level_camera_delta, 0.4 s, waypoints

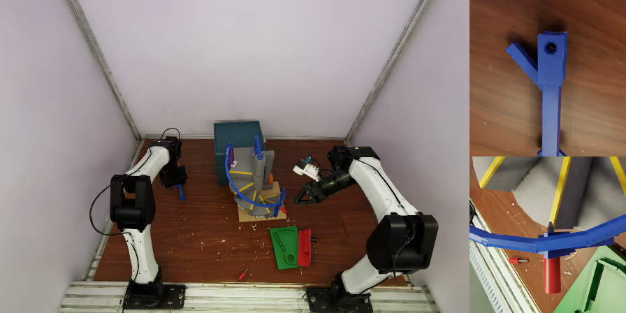R 218 664 364, -72 69 -10, 56 66 49, 34. L -246 807 510, 0 100 1, 95 -1 31, 35. Camera 874, 0 77 64, 100 0 0

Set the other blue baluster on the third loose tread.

R500500500500500500500 L499534515504500499501
